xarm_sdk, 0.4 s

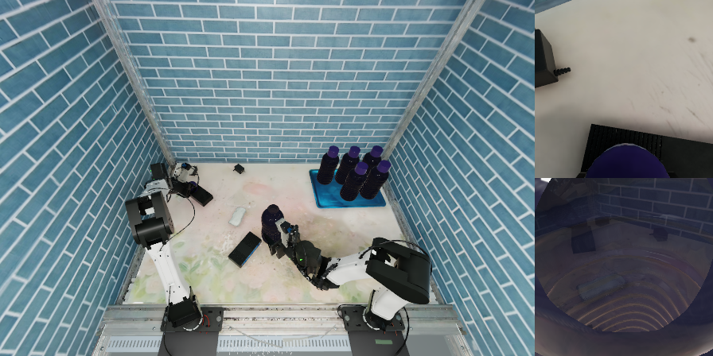R 265 29 131, 79 59 -17, 60 -80 1, 74. L 533 417 51, 61 -34 -72, -47 -88 2, 46. Camera -115 70 882, 65 -2 -76, -1 -100 2
right.set_servo_cartesian([265.0, 29.2, 131.0, 176.2, -80.1, 40.5])
right.set_gripper_position(663)
left.set_servo_cartesian([532.9, 417.2, 51.1, 178.7, -44.2, -27.2])
left.set_gripper_position(417)

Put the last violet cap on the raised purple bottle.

right.set_servo_cartesian([265.0, 29.2, 131.1, 176.3, -80.2, 40.4])
right.set_gripper_position(312)
left.set_servo_cartesian([523.4, 408.2, 108.1, 178.5, -44.2, -27.2])
left.set_gripper_position(0)
